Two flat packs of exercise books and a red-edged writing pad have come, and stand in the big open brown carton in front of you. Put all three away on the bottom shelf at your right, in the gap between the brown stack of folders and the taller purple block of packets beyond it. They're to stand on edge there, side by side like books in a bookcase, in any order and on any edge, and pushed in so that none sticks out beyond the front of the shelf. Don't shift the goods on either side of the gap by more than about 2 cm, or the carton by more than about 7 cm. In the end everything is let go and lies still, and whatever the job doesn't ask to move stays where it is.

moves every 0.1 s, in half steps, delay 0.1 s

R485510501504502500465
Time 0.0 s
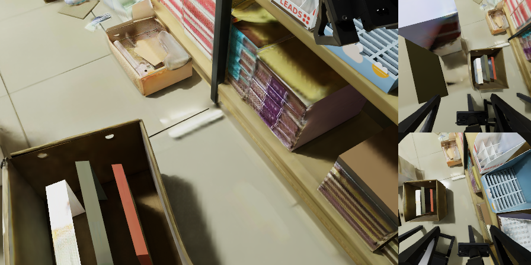C555 R545574339487588546596500528092 L399571297487587548597501524092

R469520500508502498465
R440546497506502499481
R424558496508506498500
R406578497508508498500
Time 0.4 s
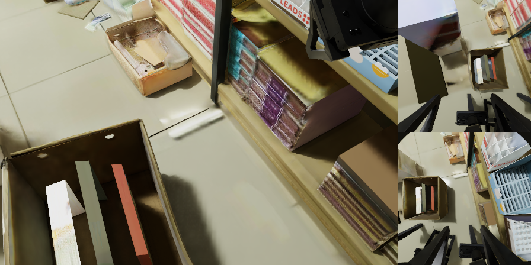C555 R536582337486589543595499533058 L399571297487587548597501524092

R393592501510512497500
R385598503511512499500
R385596503514514502500
R384586501516514505500
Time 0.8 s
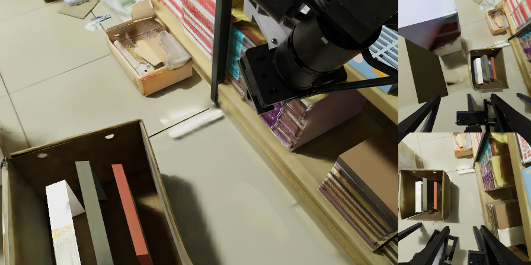C555 R520598332488590541593496536058 L399571297487587548597501524092

R384582501517514507500
R377580502518514509500
R377578502516514510500
R374578500516512510500
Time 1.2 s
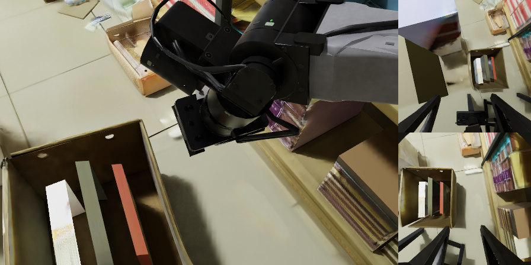C555 R498615328487589544593496536058 L399571297487587548597501524092

R372574501516510510500
R366568502517510511500
R363568501517510511500
R368572498515508512500
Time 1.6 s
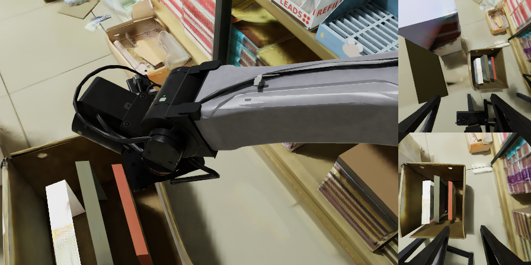C555 R478632325486588545593496536058 L399571297487587548597501524092

R374580495514508509500
R382586493513508507500
R385590494513506504500
R406592492513506503500
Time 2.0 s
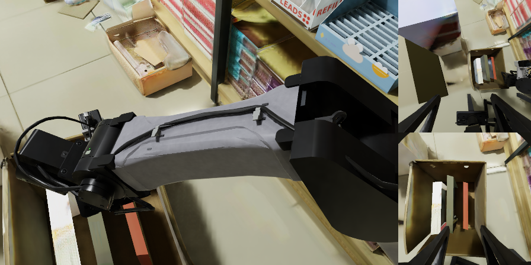C555 R458648322484587547593498536058 L399571297487587548597501524092

R425590494510506502500
R449580497510506502500
R462570500507504501500
R475552504507504501500
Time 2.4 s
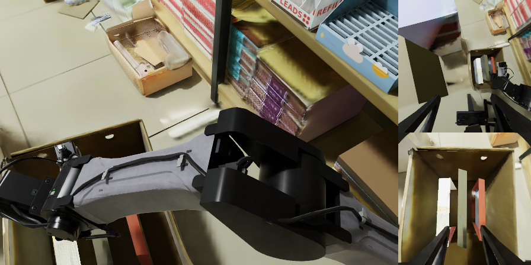C555 R448663319483587547593498537058 L399571297487587548597501524092

R479540504507504501500
R488522504507504501500
R492512502507504501500
R495506503507504501500
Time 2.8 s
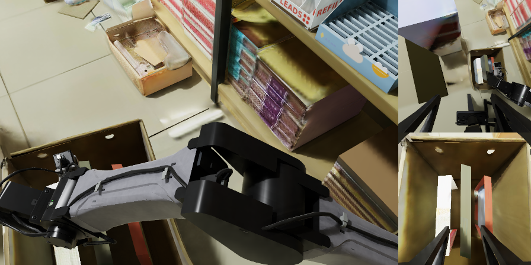C555 R446667319482587547593499537058 L399571297487587548597501524092

R497506504506504499500
R499506503506504499500
R500506504506504499500
R499506503506504499500
R500506504505504497500
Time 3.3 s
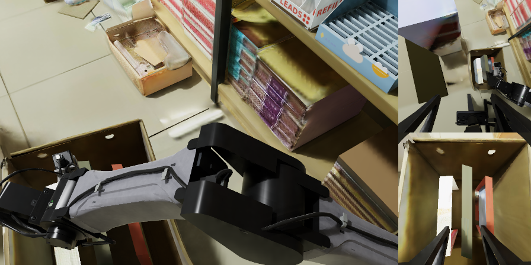C555 R445667319482586547593500537058 L399571297487587548597501524092

R502508504505504497500
R502506504505504497500
R504508503505504497500
R504508503505504497500
R504508503505504497500
R504508503505504497500
R504508503505504497500
R504508503507502496500
R504506503505502497500
R502504504
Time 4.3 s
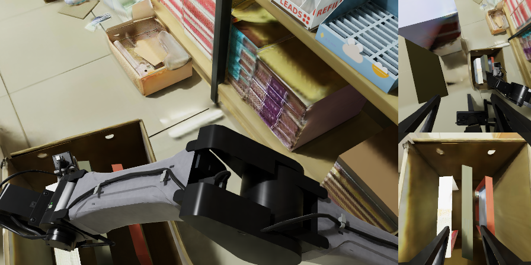C555 R445668319482586548593499536058 L399571297487587548597501524092

R500500504
R501500506
R501500506
R502500504
R502500504
R503500505
R503500505
R505516509504502495500
R508534512506502495500
R513558511505500493500
R518576509505500493500
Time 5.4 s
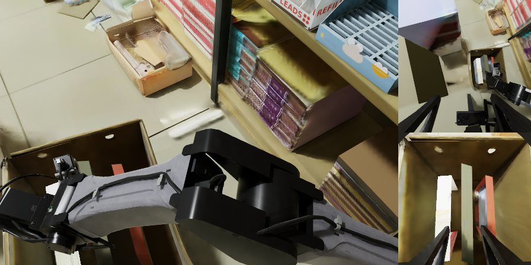C555 R446672320484586549594498535058 L399571297487587548597501524092

R513576507
R508574507504498498500
R505572504502498499500
R500568504501498502500
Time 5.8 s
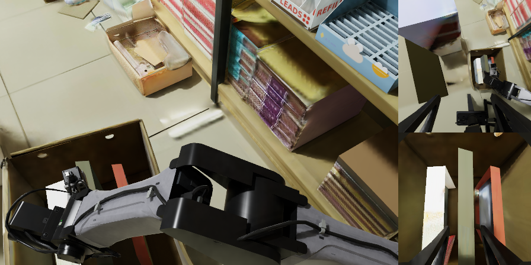C555 R446681320484585549594497535058 L399571297487587548597501524092

R502558504
R499548503
R496524505
R493510504
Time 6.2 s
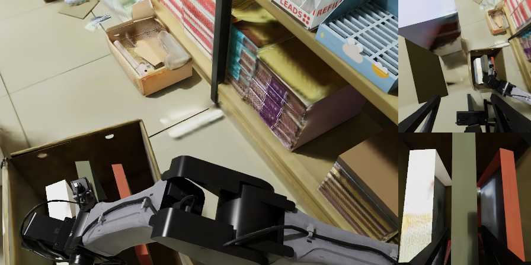C555 R447692320485586549594497535058 L399571297487587548597501524092

R493498504
R493496504
R495498503
R497498504
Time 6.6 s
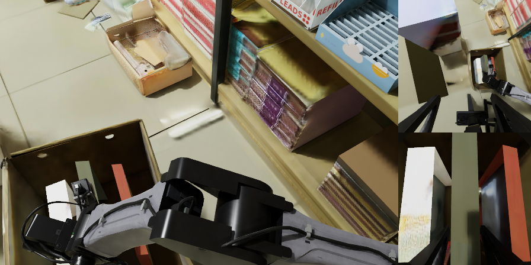C555 R447692320484585550594498535058 L399571297487587548597501524092

R497498504
R497498504
R497498504
R497498504
R497498504
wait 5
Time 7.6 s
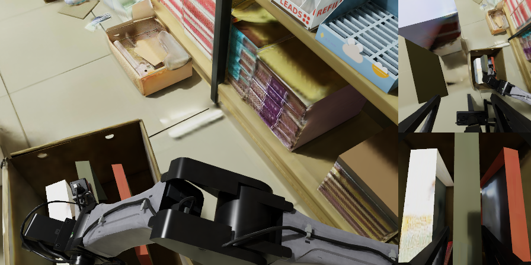C555 R446691320483585550593498536058 L399571297487587548597501524092

R500502500498500501460
R500502500498500501460
R499502498498502501462
R504504500500504500470
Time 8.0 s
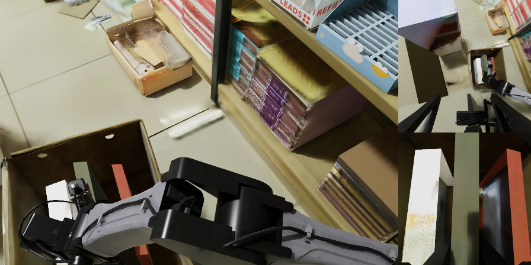C555 R445691319482585549593498537031 L399571297487587548597501524092

R504504500500504500470
R504504500500504500470
R504504500
R504504500
R505504502
R505504502
R505504502
R505504502
R504504500
R504504500
R504502500
R505504502
R505504502
R505504502
R504504500
R504504500
R504504500
R505504502
R505504502
R504504500
R504504500
R504504500
R505504502
R505504502
R505504502
R504504500
R504504500
R496488509505506506490
R487474518510510511490
R482412527515512517490
R475348535520512521490
R483308536520512521490
R483268536519508519490
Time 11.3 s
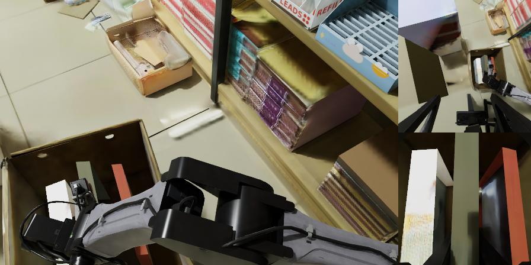C555 R448690319484585549594497535031 L399571297487587548597501524092

R474218541521506523490
R465182545522506529490
R464162548525506535490
R475160547524504533490
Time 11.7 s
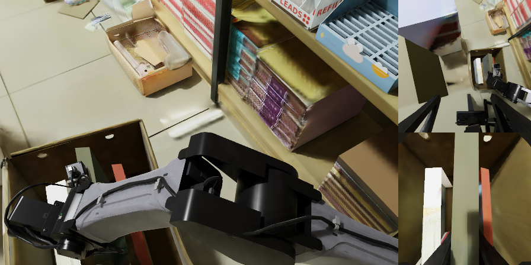C555 R450671319486586549594496534031 L399571297487587548597501524092

R490174546524504528490
R504184543522504525490
R535198543522510520490
R560206543521516519490
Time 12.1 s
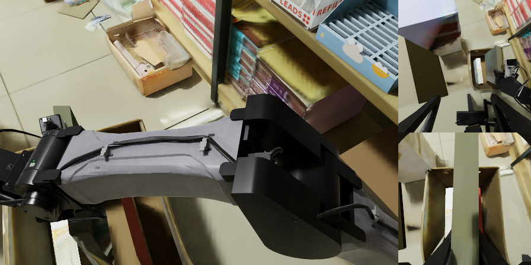C555 R447640322482585550595500533031 L399571297487587548597501524092

R615256553521530514490
R660302562521542510490
R684346574523554513490
R685378585524560517490
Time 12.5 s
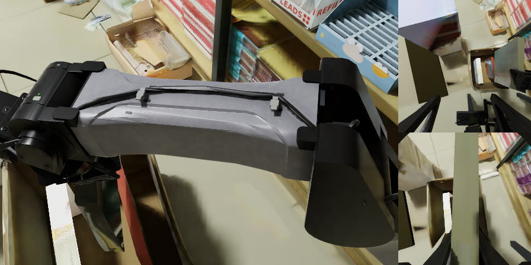C555 R461621325489585551598500521031 L399571297487587548597501524092

R678400584527562518490
R671410579528560519490
R669418570530564518490
R672428567532566518490
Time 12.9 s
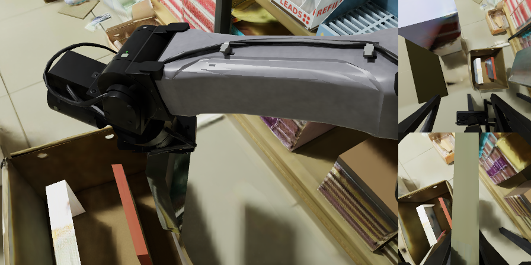C555 R494621336512586550599494486031 L399571297487587548597501524092

R659460560531572511490
R651494553528574501490
R621538534522576495490
R599570517518574491490
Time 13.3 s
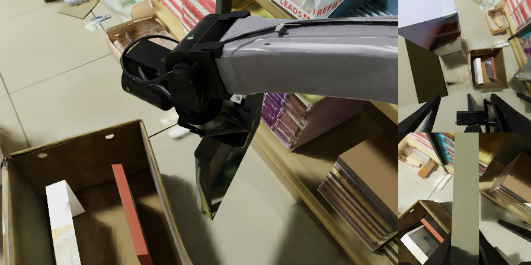C555 R514625342528585545588496454031 L399571297487587548597501524092

R575592506514574488490
R566602497510572488490
R558580504509558491490
R554556513510544493490
